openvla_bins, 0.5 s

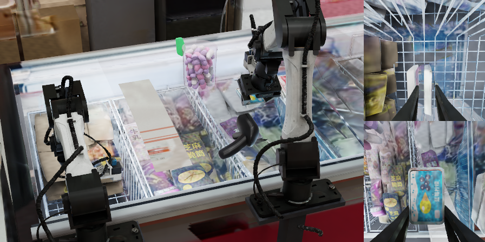R 205 -59 1689, -12 52 84, 97 -12 21, 60. L -254 229 1753, 32 71 63, 30 55 -78, 30. Camera 1351, 0 -82 -58

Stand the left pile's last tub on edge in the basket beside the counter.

90 103 93 131 118 156 154 132 79 79 138 126 130 82
